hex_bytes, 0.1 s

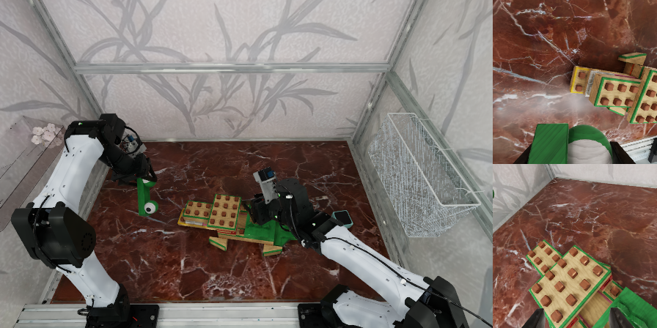R 11 650 403, -65 48 59, 75 29 59, 49. L -317 643 472, 33 94 11, 94 -33 8, 52. Camera 876, 0 77 64, 100 1 0

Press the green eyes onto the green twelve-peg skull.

8018078277F180A7FD7D77F28F286278188E868E34
